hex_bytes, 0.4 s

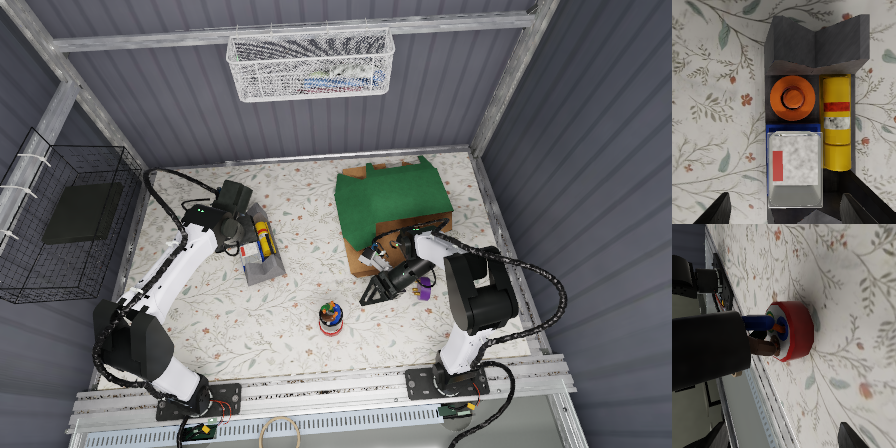R 70 887 291, -76 50 -41, 39 86 34, 61. L -269 808 440, -13 91 39, 94 0 33, 62. Camera 962, -1 86 51, 100 1 0

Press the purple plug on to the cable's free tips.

8396EF6327867BD7C50ED8657FA6117CA83B8750CC
